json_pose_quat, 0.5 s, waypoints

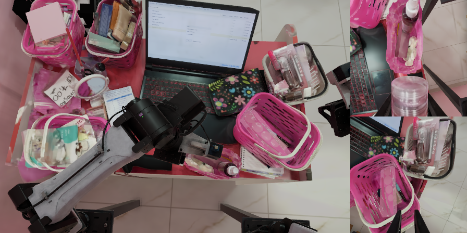R 327 -362 269, 44 21 -87, 41 -91 -1, 19. L 222 -11 222, -7 -29 -96, -97 26 0, 43. Camera 125 -13 860, 28 4 -96, 4 -100 -3
{"right": {"position": [0.327, -0.362, 0.269], "rotation": [0.059, -0.947, -0.201, -0.244], "gripper": 0.019}, "left": {"position": [0.222, -0.011, 0.222], "rotation": [0.117, 0.603, -0.784, 0.093], "gripper": 0.043}}

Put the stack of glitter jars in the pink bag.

{"right": {"rotation": [0.058, -0.947, -0.201, -0.245]}, "left": {"position": [0.216, -0.061, 0.216], "rotation": [0.156, 0.611, -0.767, 0.120], "gripper": 0.038}}
